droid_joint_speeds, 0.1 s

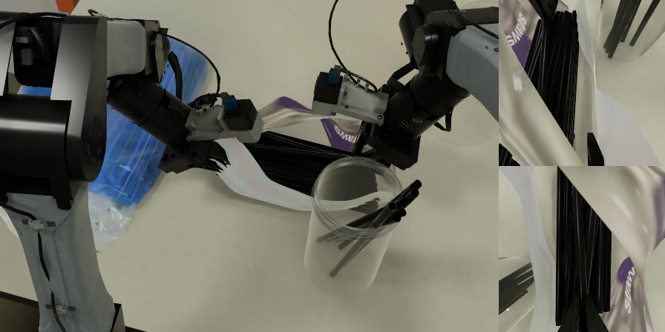R joints 25 128 107 -65 -26 -65, 375 23 78, -13 42 -90, 99 5 -12, 7. L joints 13 108 65 -54 46 104, 318 181 68, 8 -72 -69, -100 -6 -6, 13. Camera -122 10 752, 54 18 -82, 31 -95 0

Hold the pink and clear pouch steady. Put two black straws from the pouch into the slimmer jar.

[0.01, 0.01, 0.01, -0.03, 0.01, 0.00, 0.98, 0.00, 0.00, 0.00, 0.00, 0.00, 0.00, 0.87]
